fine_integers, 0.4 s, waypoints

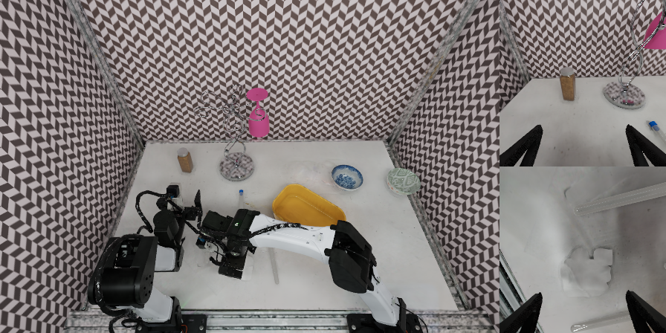R 174 127 69, 3 14 -99, 98 -20 0, 94. L 378 300 129, 99 -4 -11, -4 -100 0, 94. Camera -111 68 878, 63 1 -78, 0 -100 -1
17388,12746,6916,-23574,-19344,-1661,9380,37812,29957,12868,23181,-488,20719,9380

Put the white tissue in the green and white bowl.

17638,12549,1103,-23709,-19132,-1603,9380,37813,29956,12871,23180,-490,20720,9380
